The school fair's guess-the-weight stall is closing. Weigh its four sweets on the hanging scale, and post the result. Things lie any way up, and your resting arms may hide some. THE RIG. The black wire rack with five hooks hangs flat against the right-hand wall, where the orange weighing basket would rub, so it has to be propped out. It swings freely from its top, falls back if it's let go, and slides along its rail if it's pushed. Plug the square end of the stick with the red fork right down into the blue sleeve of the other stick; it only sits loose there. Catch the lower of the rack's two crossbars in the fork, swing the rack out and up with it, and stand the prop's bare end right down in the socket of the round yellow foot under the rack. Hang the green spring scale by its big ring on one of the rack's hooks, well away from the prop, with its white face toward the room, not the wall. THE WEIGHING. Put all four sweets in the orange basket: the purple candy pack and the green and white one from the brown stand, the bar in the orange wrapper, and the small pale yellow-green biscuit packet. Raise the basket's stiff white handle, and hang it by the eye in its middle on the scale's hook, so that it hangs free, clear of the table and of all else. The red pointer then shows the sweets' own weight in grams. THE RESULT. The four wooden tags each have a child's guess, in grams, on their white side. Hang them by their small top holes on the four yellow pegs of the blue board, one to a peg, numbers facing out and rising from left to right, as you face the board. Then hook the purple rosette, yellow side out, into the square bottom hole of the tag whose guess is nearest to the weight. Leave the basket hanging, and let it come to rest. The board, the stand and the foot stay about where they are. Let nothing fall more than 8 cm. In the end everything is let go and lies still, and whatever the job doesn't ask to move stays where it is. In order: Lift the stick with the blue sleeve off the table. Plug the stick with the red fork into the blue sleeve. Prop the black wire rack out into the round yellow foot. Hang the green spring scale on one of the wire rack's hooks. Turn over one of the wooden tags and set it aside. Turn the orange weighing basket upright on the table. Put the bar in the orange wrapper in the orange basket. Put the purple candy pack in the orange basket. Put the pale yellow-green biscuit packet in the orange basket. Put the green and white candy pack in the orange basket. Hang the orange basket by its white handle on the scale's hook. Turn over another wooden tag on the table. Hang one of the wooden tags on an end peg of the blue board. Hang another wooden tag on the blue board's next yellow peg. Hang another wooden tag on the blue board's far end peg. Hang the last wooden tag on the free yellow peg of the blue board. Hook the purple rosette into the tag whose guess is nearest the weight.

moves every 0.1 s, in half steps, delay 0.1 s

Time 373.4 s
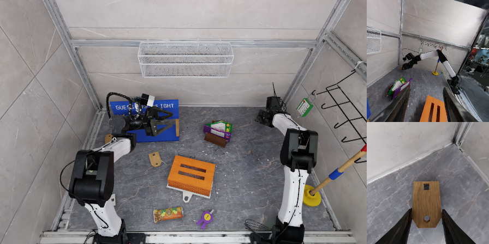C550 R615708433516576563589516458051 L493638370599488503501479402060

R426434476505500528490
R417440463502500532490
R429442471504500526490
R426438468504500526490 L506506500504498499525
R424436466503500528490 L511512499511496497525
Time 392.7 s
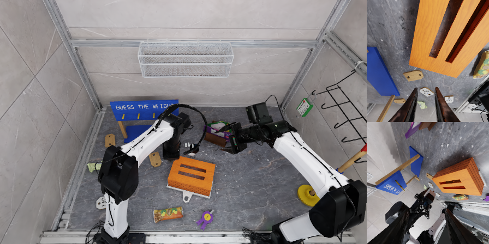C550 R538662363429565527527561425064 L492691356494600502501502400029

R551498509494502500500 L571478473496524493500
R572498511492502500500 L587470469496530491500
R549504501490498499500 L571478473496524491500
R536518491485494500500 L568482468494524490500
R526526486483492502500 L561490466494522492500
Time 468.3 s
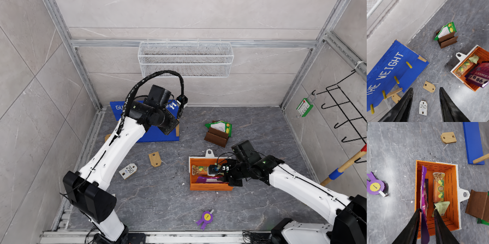C550 R539688340447582523503475597042 L492651377529579554567523430046

R516438572484514504527
R517474569481512503506
R517488562480510505500
R510488540486506507500
R511482546490506508500
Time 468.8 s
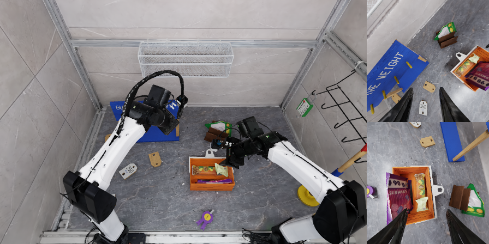C550 R543680358448582523515482597068 L492651377529579554567523430046

R513482553491506510500
R517482571491510510500
R515486554492508508500
R518490548491506510500
R522490549491506510500
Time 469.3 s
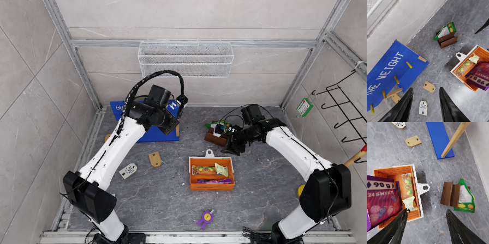C550 R547679370447581524523486596068 L492651377529579554567523430046

R528492565491508512500
R522494549491508510500
R524496543491506510500
R528498545491506510500
R534498559493508513500
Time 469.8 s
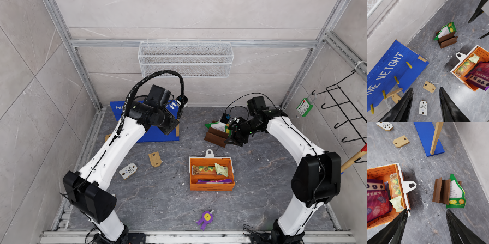C550 R553679383445580525530491595068 L492651377529579554567523430046

R529500545493508511500
R533504540491508510500
R535504540493506513500
R542504552492508514500
R535506538493506513500
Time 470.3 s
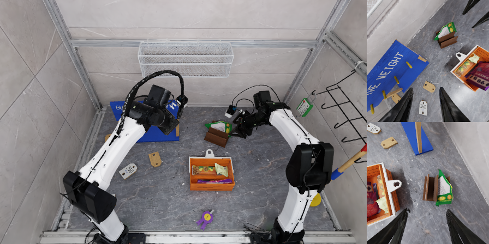C550 R563682395444578528538494592068 L492651377529579554567523430046

R536512534493508513500
R531512531493506513500
R530510535494506513500
R528512534495506511500
R511516520494502509500
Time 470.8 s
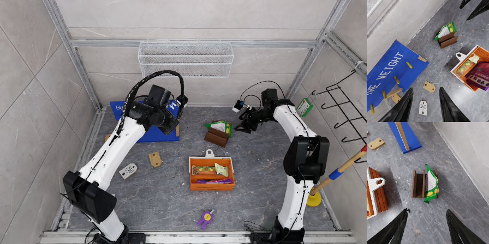C550 R572686404443576530545498589068 L492651377529579554567523430046

R489514511496500509500
R476512504496498507500
R472510505498498508500
R470512504496498507500
R470518503496498507500
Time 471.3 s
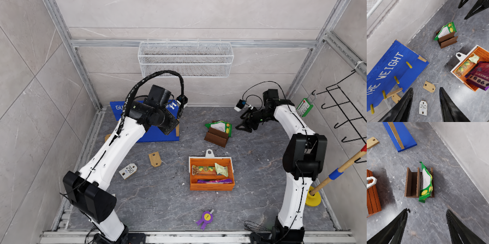C550 R572688407442576531546498589068 L492651377529579554567523430046

R472520503494498507500
R472518503496498507500
R475516502494498507500
R478510498494500507500
R481506495494500507500
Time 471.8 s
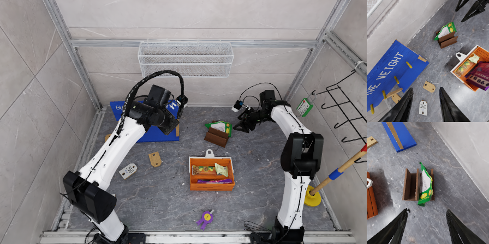C550 R570691408442576530545499589068 L492651377529579554567523430046

R483502495497500505500
R483502495497498505500
R483504493497498505500
R485502494497498505500
R489504495
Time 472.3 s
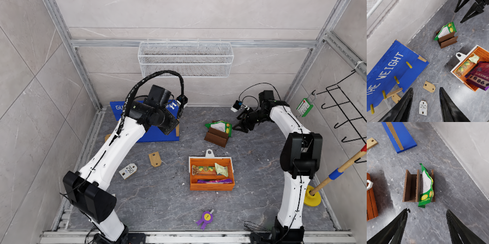C550 R569691408441575530545500589068 L492651377529579554567523430046

R495502497
hold
hold
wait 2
R488518507
R474534512
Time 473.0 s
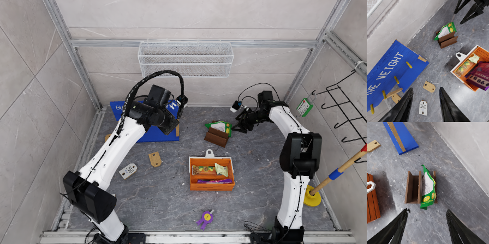C550 R568692408440574529545501589068 L492651377529579554567523430046

R464544517500498500500
R464548519
R479530517
R487522517
R489514518
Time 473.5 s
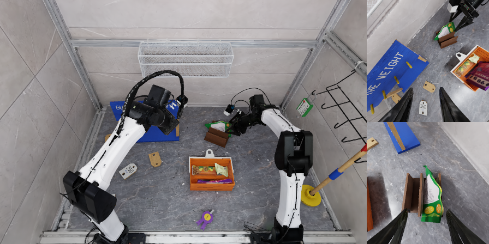C550 R561700409438574527543504590068 L492651377529579554567523430046

R487518519
R490518514
R493518513
R497514512
R496514514
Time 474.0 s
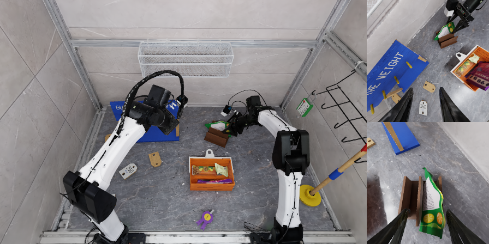C550 R558702411438573527543503590068 L492651377529579554567523430046

R494516513
R493518513
R495516511
R501510511502502494500
R506504510502502494500
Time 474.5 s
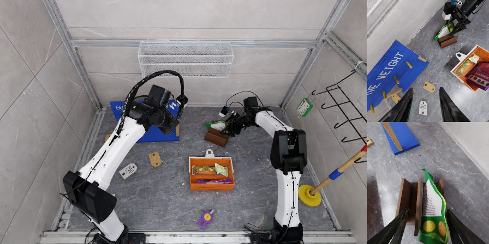C550 R556705412437573527543504590068 L492651377529579554567523430046

R508502510502504494500
R508500510503504495500
R508498510503504495500
R508498510503502495500
R506498508503502495500
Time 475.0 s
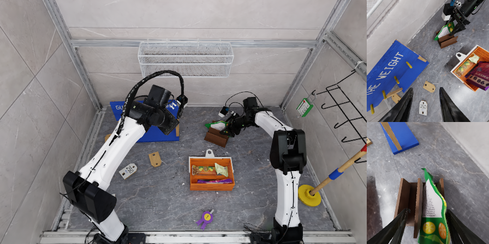C550 R556705412438574527544504590068 L492651377529579554567523430046

R505498505
R503498503
R501496502
R499496502
R498496501
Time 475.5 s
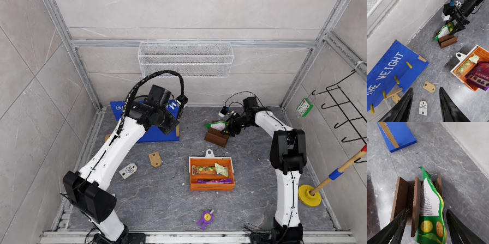C550 R557706413440575528544502590068 L492651377529579554567523430046

R499496502
hold
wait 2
R499500498500500500460
R499500498500500500460
R499500498500500500460
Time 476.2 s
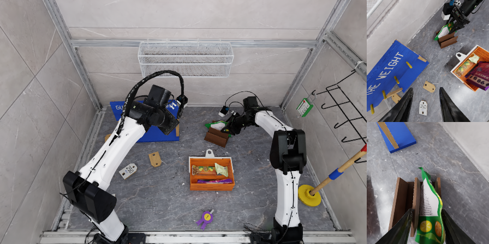C550 R557705413440575529545501590030 L492651377529579554567523430046

R499500498498500501469
R499500496498500501475
R499500496498500499479
R501502496498500499479
R501500496498500499479
R501502498
R501502498
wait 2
R501484498
R501468498
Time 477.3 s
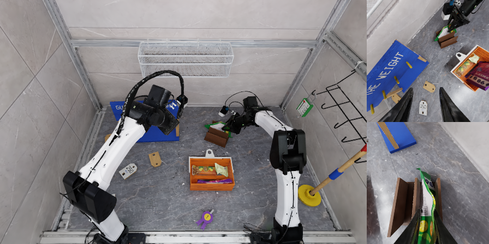C550 R557705413440575528544502590020 L492651377529579554567523430046

R501436498
R499408498
R499392498
R497390495
R498422491
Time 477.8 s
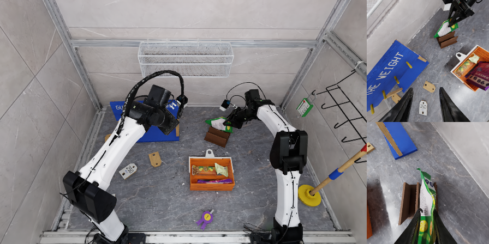C550 R557691414440575528545502589020 L492651377529579554567523430046

R499454489
R499482489
R498486493
R498482501
R497480503508498502490
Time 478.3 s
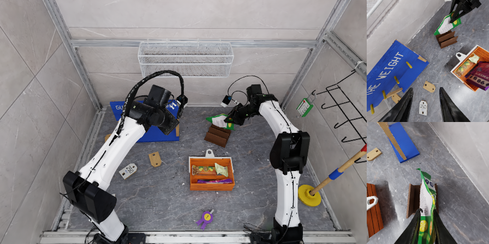C550 R557688412441576526545504589020 L492651377529579554567523430046

R497480503508498502490
R497482503506498502490
R497482503506498502490
R497482503506498502490
R497482503506500502490
R497484503506500502490
R497484503
R499486502
R500490500
hold
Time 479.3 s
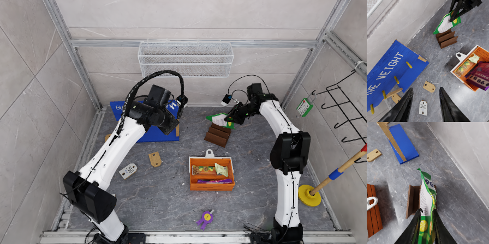C550 R557686413440575528544501590020 L492651377529579554567523430046

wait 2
R501504498
R499504498
R501504498
R501504498
R499504498
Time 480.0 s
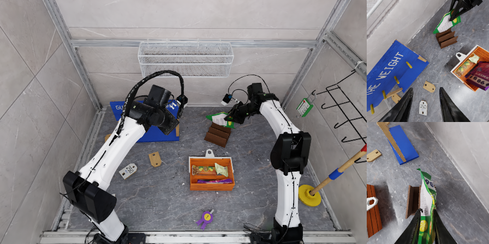C550 R557686413440575529544501590020 L492651377529579554567523430046

R499504498
R501504498
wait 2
R484496473496492501490
R471492447494486500490
R472492449494488500490
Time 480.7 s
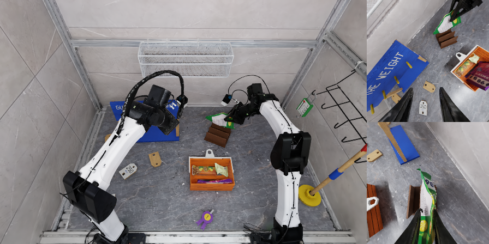C550 R556686411439575527543503590020 L492651377529579554567523430046

R467486437494484500490
R466486431493482502490
R466492417489480501490
R471496430491482502490
R471494428491482502490
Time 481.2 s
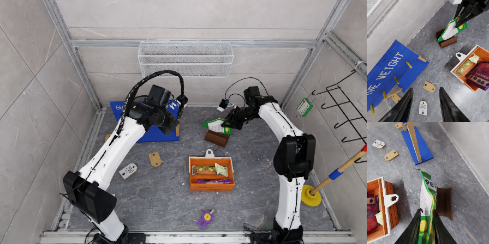C550 R549682398436575518534507594019 L492651377529579554567523430046

R473496423489480501490
R472498410487478501490
R476500425490482499490
R477500422489482501490
R478502418487482501490
